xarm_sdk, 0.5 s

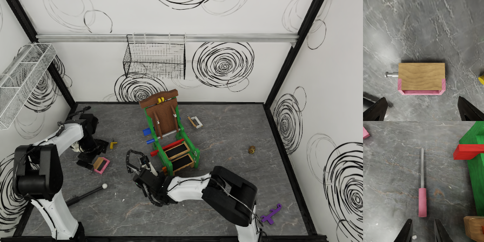R 259 73 42, 59 33 -73, 48 -88 0, 27. L 343 316 57, 1 1 -100, 93 -36 0, 92. Camera -125 -53 897, 64 -1 -77, -1 -100 1
right.set_servo_cartesian([259.4, 72.9, 42.4, -179.8, -42.8, 28.8])
right.set_gripper_position(245)
left.set_servo_cartesian([342.5, 315.6, 56.9, 179.8, -0.8, 69.0])
left.set_gripper_position(836)

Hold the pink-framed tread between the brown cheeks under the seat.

right.set_servo_cartesian([258.8, 72.3, 41.9, -179.9, -42.7, 28.7])
right.set_gripper_position(242)
left.set_servo_cartesian([341.4, 315.6, 35.9, 179.8, -0.8, 69.0])
left.set_gripper_position(844)
